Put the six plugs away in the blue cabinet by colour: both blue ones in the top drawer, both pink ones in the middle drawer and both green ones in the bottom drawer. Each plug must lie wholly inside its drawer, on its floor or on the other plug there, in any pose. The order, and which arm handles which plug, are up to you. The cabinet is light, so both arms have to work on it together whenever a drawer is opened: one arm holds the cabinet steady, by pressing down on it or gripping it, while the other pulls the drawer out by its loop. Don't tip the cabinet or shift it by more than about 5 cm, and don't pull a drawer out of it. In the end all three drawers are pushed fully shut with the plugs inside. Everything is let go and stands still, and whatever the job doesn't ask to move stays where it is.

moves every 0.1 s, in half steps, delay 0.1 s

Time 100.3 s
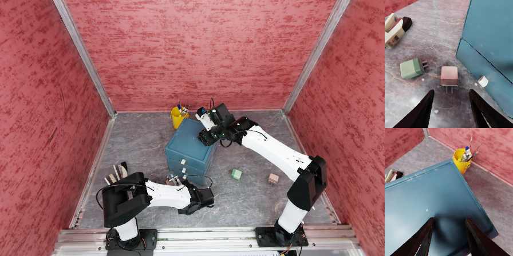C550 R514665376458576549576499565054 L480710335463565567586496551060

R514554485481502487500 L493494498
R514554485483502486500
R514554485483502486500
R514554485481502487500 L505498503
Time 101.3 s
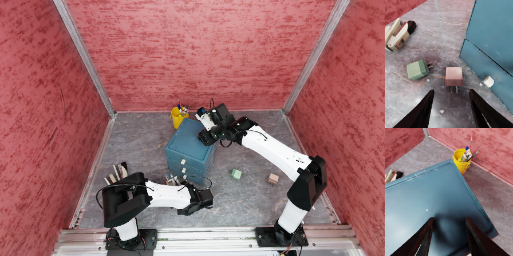C550 R514665376458576549576499565054 L478710334461564566586500551060

R514554485483502486500 L503498503
R514554485483502486500 L503498503
R514554485481502487500 L499510511
R514554485481502487500 L494522521502498499500
R514554485483502486500 L486534529
R514554485483502486500 L476540530
R514554485481502487500 L477536528
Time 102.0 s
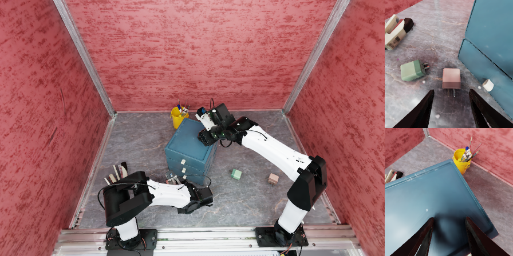C550 R514665376458576549576499565054 L478712337461564566585498553060

R514554485481502487500 L485528525
R514554485483502486500 L491522519
R514554485483502486500 L490520515
R514554485481502487500 L489518514
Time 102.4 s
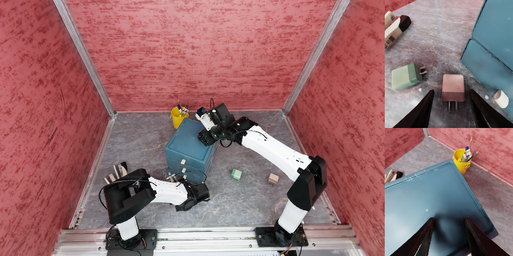C550 R514665376458576549576499565054 L476716340461564566585497553060

R514554485481502487500 L486518515
R514554485483502486500 L486520515
R514554485483502486500 L485520513
R514554485481502487500 L486516510
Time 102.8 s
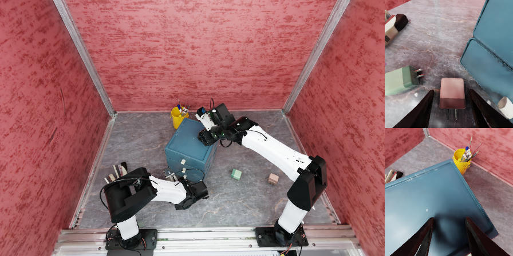C550 R514665376458576549576499565054 L475717342461564566585497552060

R514554485481502487500 L489512505
R514554485483502486500 L490508503
R514554485483502486500 L490508501
R514554485481502487500 L487508500
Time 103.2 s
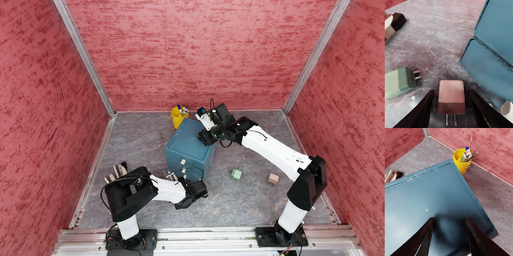C550 R514665376458576549576499565054 L475718343462564567585497552060

R514556485481502487500 L487508500
R514554485483502486500 L489506499
R514554485481502487500 L494504502
R514554485483502486500
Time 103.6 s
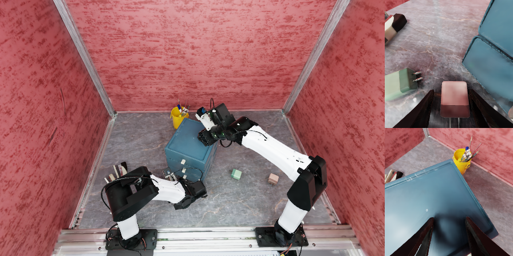C550 R514665376458576549576499565054 L474719343461564566586499552060

R514554485483502486500
R514554485481502487500
R514554485481502487500
R514554485483502486500 L499500498500498500460
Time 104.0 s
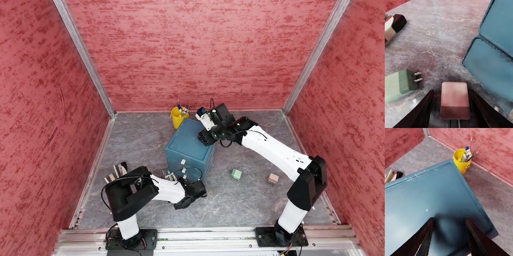C550 R514665376458576549576499565054 L474719343461564566586499551060

R514554485483502486500 L499500498500498500460
R514554485483502486500 L499500498500498500460
R514554485481502487500 L499500498499498498460
R514554485481502487500 L499500498499498498460
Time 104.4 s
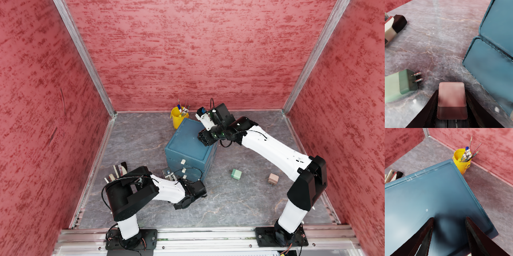C550 R514665376458576549576499565054 L474719343460563567586500551040

R514554485483502486500 L499500498499498498460
R514554485483502486500 L496480495500502500490
R514554485481502487500 L493458492502506499490
R514554485481502487500 L478442481510518497490
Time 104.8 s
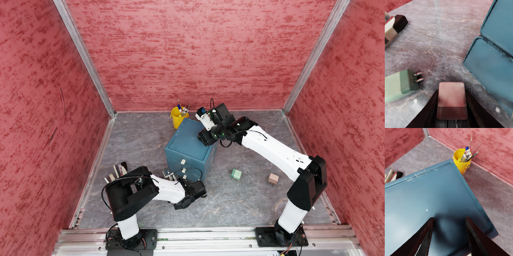C550 R514665376458576549576499565054 L473719343460563566586500552040

R514554485483502486500 L462432471519530494490
R514554485483502486500 L443440492520542496490
R514554485483502486500 L447446524520548496490
R514554485481502487500 L474458539516538497490
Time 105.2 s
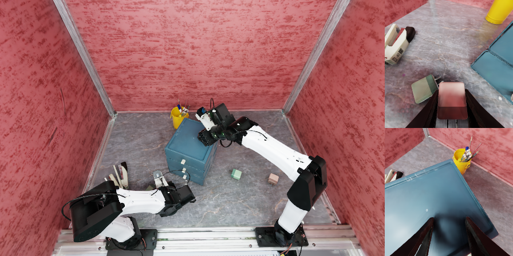C550 R514665376458576549576499565054 L463711338470560574591495541040

R514554485483502486500 L497468561508536500490
R514554485483502486500 L514478577501538502490
R514554485481502487500 L499486590498538501490
R514554485481502487500 L514482569501536498490
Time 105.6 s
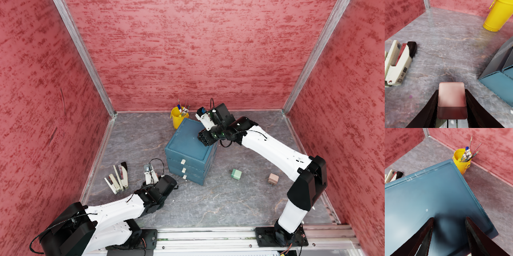C550 R514665376458576549576499565054 L454708346475559576594496534040

R514554485483502486500 L526480576505540494490
R514554485483502486500 L527482584505540494490
R514554485481502487500 L511484601505534494490
R514554485481502487500 L522468587512532492490
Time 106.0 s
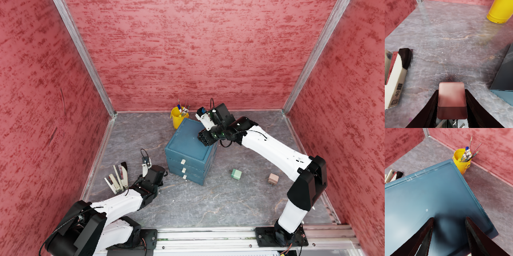C550 R514665376458576549576499565054 L449712353479566572596502527041

R514554485483502486500 L535466592518532491490
R514554485483502486500 L534472588521528492490
R514554485481502487500 L528482588517524495490
R514554485481502487500 L520478584519518494490
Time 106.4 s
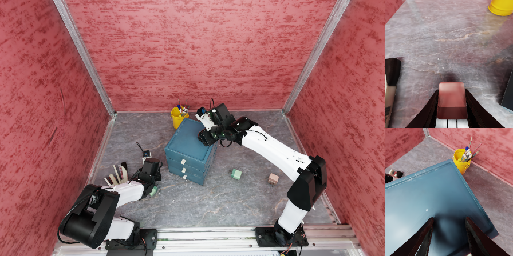C550 R514665376458576549576499565054 L448716361484570570598503519041

R514554485483502486500 L523468577523518493490
R514554485483502486500 L526466565525516493490
R514554485483502486500 L525474551523514493490
R514554485481502487500 L523478543521512494490
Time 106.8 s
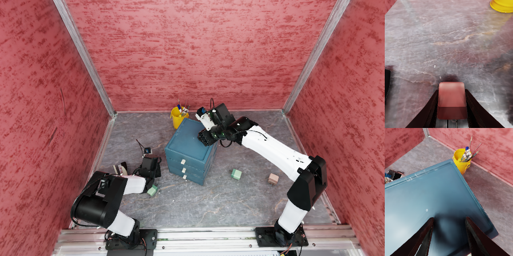C550 R514665376458576549576499565054 L448719367486569571599504516041

R514554485483502486500 L521484537517510495490
R514554485483502486500 L520490532515510494490
R514554485481502487500 L518494526511510495490
R514554485481502487500 L517498522509510495490
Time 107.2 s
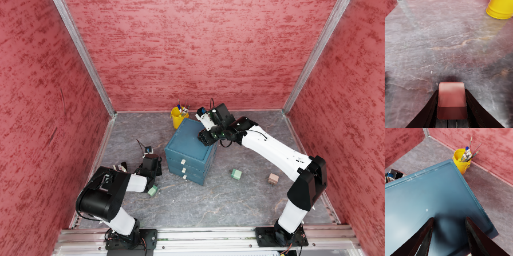C550 R514665376458576549576499565054 L448719370487566574599502515041

R514554485483502486500 L515498516507510496490
R514554485483502486500 L514498513505510496490
R514554485481502487500 L513498509503510497490
R514554485481502487500 L512498507503510497490
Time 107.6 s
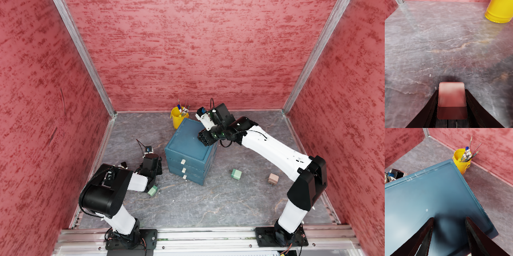C550 R514665376458576549576499565054 L449719372487564576599501515041

R514554485483502486500 L512498507501510498490
R514554485483502486500 L512498507501510498490
R514554485481502487500 L512498505501508498490
R514554485481502487500 L512498505501506498490
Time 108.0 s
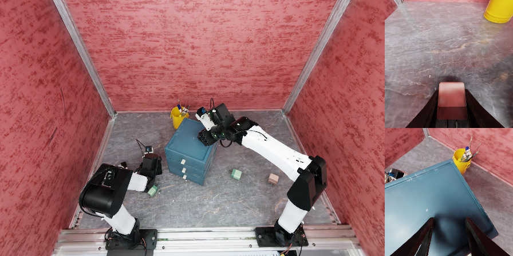C550 R514665376458576549576499565054 L449719372488564576599501514041

R514554485483502486500 L511498503
R514554485481502487500 L509498503
R514554485481502487500 L507498502
R514554485483502486500 L502498501
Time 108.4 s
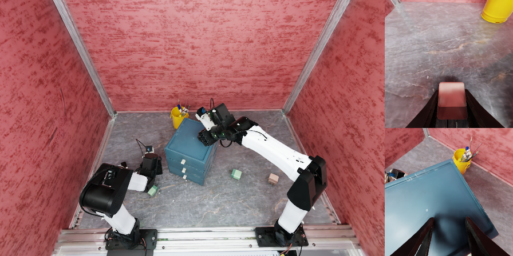C550 R514665376458576549576499565054 L449719372490564576599501512041

R514554485483502486500
R514554485483502486500
R514554485481502487500 L501498502500500500514
R514554485481502487500 L501498502502500499514
R514554485483502486500 L501498502500500500513
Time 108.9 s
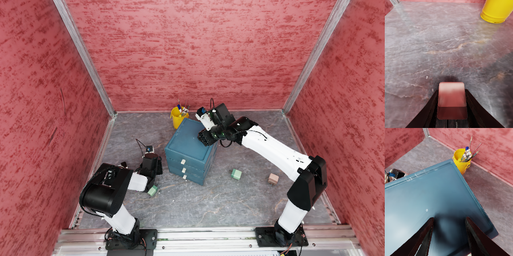C550 R514665376458576549576499565054 L450719372491564576599500511047

R514554485483502486500 L497492505
R514554485483502486500 L497492503
R514554485481502487500 L497492503
R514554485483502486500 L498474494
R514554485483502486500 L499454484
R514554485483502486500 L513430452509508495500
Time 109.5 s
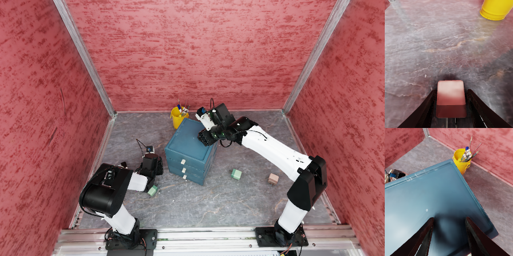C550 R514665376458576549576499565054 L450719371492565575599500511053

R514554485483502486500 L528418425514518490500
R514554485481502487500 L537442408510522491500
R514554485481502487500 L541468407504524493500
R514554485483502486500 L545490412499524496500
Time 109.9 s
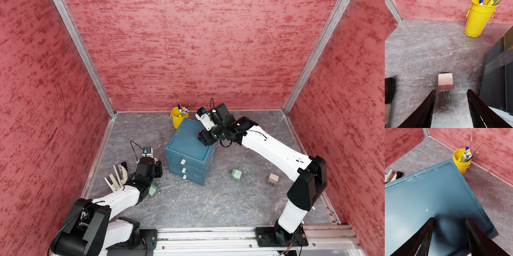C550 R514665376458576549576499565054 L454704362501556583600495502053

R514554485483502486500 L530504431495518497500
R514554485481502487500 L533504434498516501500
R514554485481502487500 L537504433501516502500
R514554485483502486500 L548502423503518503500
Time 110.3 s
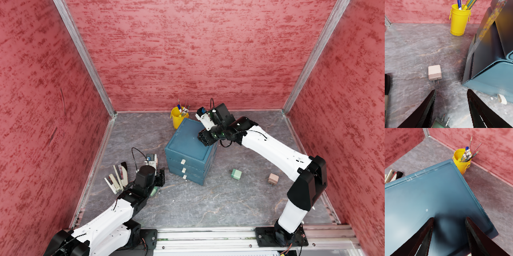C550 R514665376458576549576499565054 L462700352514554583599493488053

R514554485483502486500 L527502442503508503500
R514554485481502487500 L523502450504504505500
R514554485481502487500 L528502452506502505500
R514554485483502486500 L540498444508508506500
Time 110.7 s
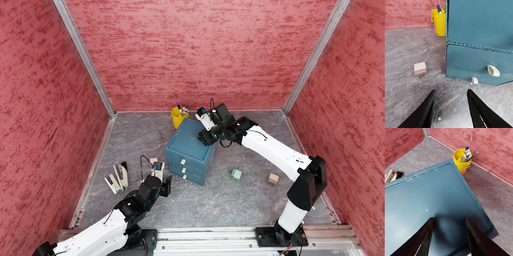C550 R514665376458576549576499565054 L472697342525551582596494474053

R514554485483502486500 L523494464509502502500
R514554485481502487500 L525486484511498501490
R514554485483502486500 L537478499515498500490
R514554485483502486500 L551474502514502498494
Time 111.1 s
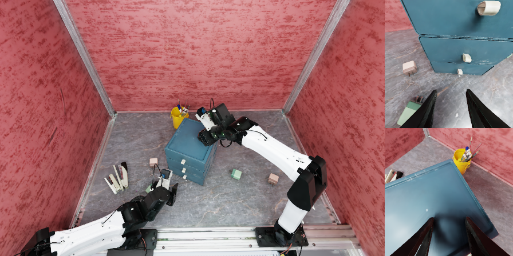C550 R514665376458576549576499565054 L479698334531551581594499465047

R514554485481502487500 L553462526516502491500
R514554485481502487500 L544452550516496483500
R514554485483502486500 L539452555516496483500
R514554485483502486500 L533456542513498481500
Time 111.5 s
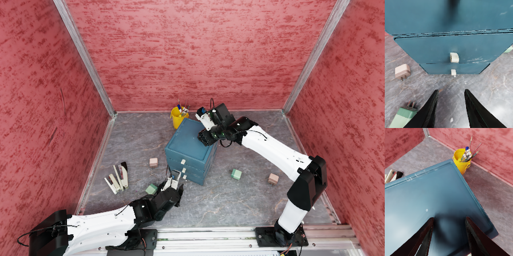C550 R514665376458576549576499565054 L485700336530552580592505462044

R514554485483502486500 L533458534512502484500
R514554485483502486500 L528464531510502485500
R514554485481502487500 L525468534509502487500
R514554485481502487500 L524470531509502487500
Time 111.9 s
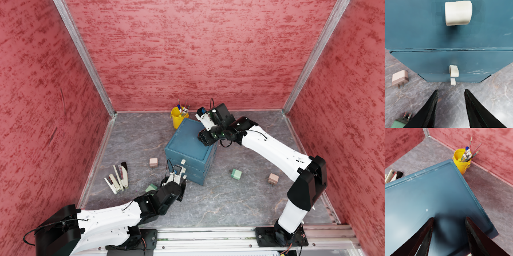C550 R514665376458576549576499565054 L488698341531549581593504463044

R514554485483502486500 L522470527509502489500
R514554485483502486500 L522468525509502489500
R514554485481502487500 L520470525507502490500
R514554485481502487500 L520470525507500490500
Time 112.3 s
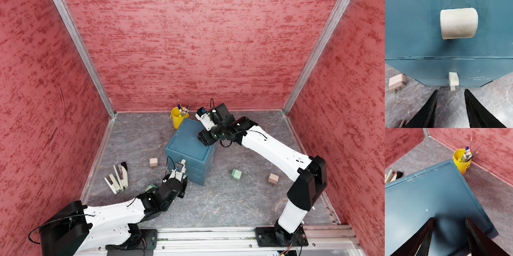C550 R514665376458576549576499565054 L490698343531549581593503462044

R514554485481502487500 L516472520507500490500
R514554485483502486500 L515474514507500490500
R514554485483502486500 L512474511507500490500
R514554485481502487500 L509474510507500490500
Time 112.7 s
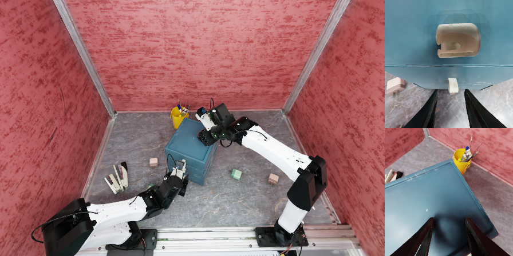C550 R514665376458576549576499565054 L491698345532549581592503462044

R514554485481502487500 L509476510508500491500
R514554485483502486500 L509476510508500491500
R514554485483502486500 L507478508506500492500
R514554485481502487500 L504484507505498494500
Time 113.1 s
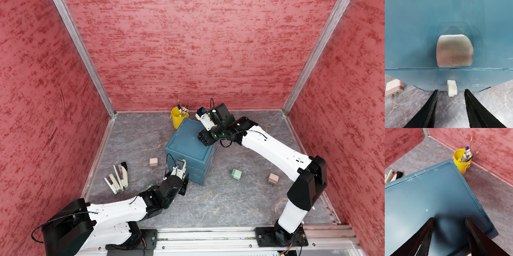C550 R514665376458576549576499565054 L491696346533547582592501462044

R514554485481502487500 L503490503
R514554485483502486500 L502494501
R514554485483502486500
R514554485483502486500
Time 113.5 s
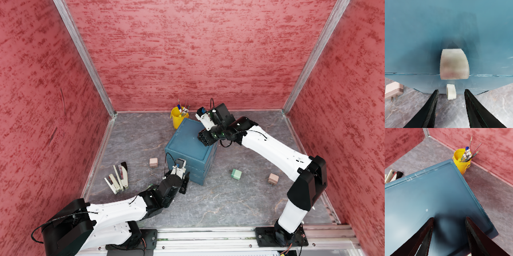C550 R514665376458576549576499565054 L492695346534545583593500462044

R514554485481502487500
R514554485483502486500
R514554485483502486500 L496502501500498500460
R514554485481502487500 L496502501500500500460
R514554485481502487500 L498502501500500500477
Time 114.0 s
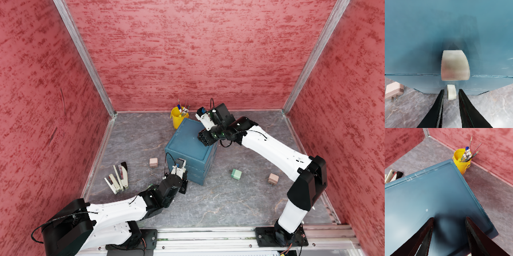C550 R514665376458576549576499565054 L492694347534545583593500462019

R514554485483502486500 L499502498500500500486
R514554485483502486500 L499502498500500500486
R514554485481502487500 L499502498500500500486
R514554485481502487500 L495500489
R514554485483502486500 L490498480
R514554485483502486500 L481496464
R514554485481502487500 L477494449
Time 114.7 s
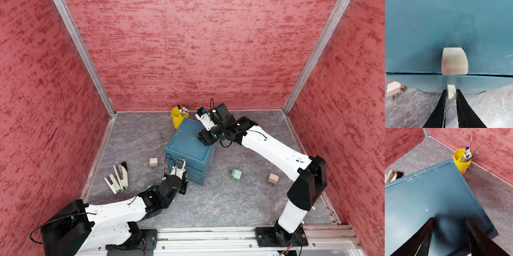C550 R514665376458576549576499565054 L491694345533545583593500463015

R514554485481502487500 L473496437
R514554485483502486500 L472496433
R514554485483502486500 L473496435
R514554485481502487500 L476498438
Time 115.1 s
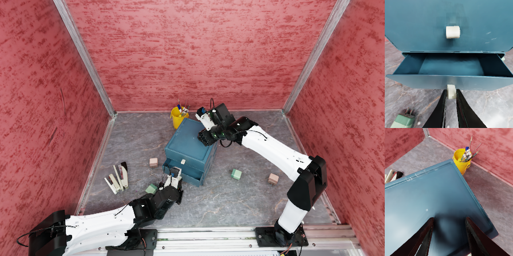C550 R514665376458576549576499565054 L487694335533545583593501463015

R514554485481502487500 L477498444
R514554485483502486500 L480498447
R514554485481502487500 L481498451
R514554485481502487500 L482498453
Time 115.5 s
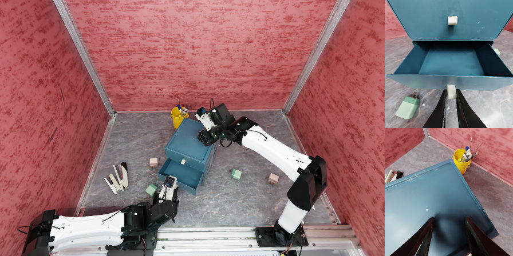C550 R514665376458576549576499565054 L483694326533544583593501463015

R514554485483502486500 L486500458
R514554485483502486500 L487496462
R514554485481502487500 L490498465
R514554485481502487500 L490498467
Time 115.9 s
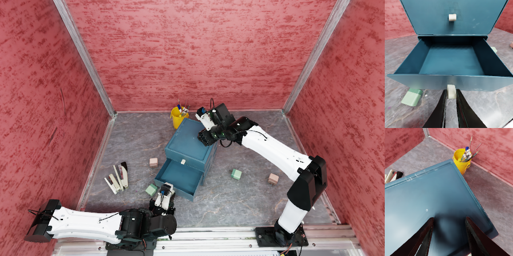C550 R514665376458576549576499565054 L480694320533543584593501463015

R514554485483502486500 L495498476495500497490
R514554485483502486500 L496500480495500497490
R514554485481502487500 L496500480495502497490
R514554485481502487500 L496500480495502497490
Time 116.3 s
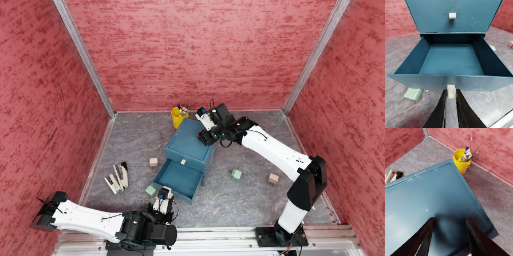C550 R514665376458576549576499565054 L479694317533543584593501463015

R514554485481502487500 L496500480495502497490
R514554485481502487500 L496500478495500497490
R514554485483502486500 L496500480495500497490
R514554485483502486500 L497502482495500497490
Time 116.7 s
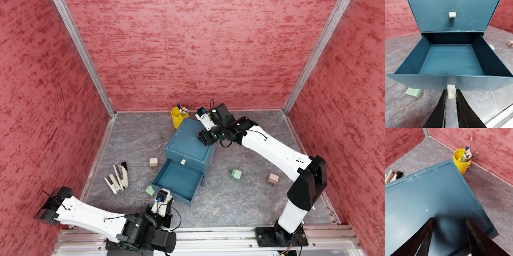C550 R514665376458576549576499565054 L478694315533542584593501463015

R514554485481502487500 L499502488493500498490
R514554485481502487500 L499502490493502498490
R514554485481502487500 L500502492493502498490
R514554485483502486500 L500502494493502498490
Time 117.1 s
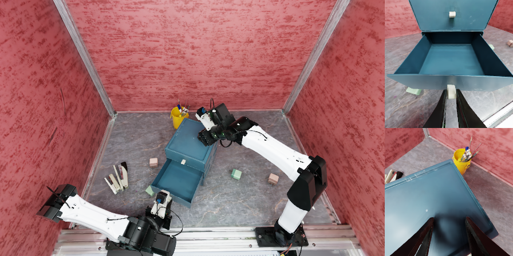C550 R514665376458576549576499565054 L478694314533542584593501463015

R514554485483502486500 L500502494
R514554485481502487500 L500502494
R514556485481502487500 L500504494
R514554485481502487500 L500504494
R514554485481502487500 L502504493
R514554485483502486500 L503502495
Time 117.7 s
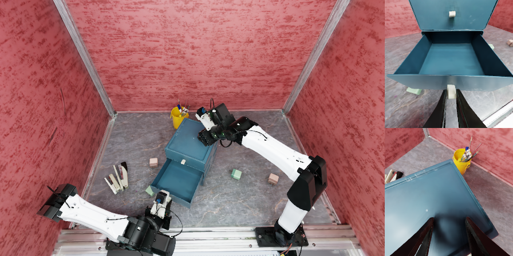C550 R514665376458576549576499565054 L477694314533543584593501463015

R514554485481502487500 L503502497
R514554485481502487500 L503500497
R514554485481502487500
R514554485483502486500
R514554485483502486500
R514554485481502487500
R514554485481502487500
R514554485483502486500
R514554485483502486500
R514554485483502486500
R514554485481502487500
R514554485481502487500
R514554485483502486500
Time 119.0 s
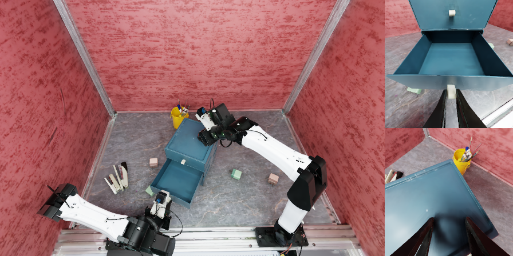C550 R514665376458576549576499565054 L477694314533544584593501463015

R514554485483502486500
R514554485481502487500
R514554485481502487500 L504500499499500498526
R514554485483502486500 L504500499499500498526
R514554485481502487500 L500500500502500501521
R514554485481502487500 L480500516514496513500
R514554485481502487500 L478500517515496514500
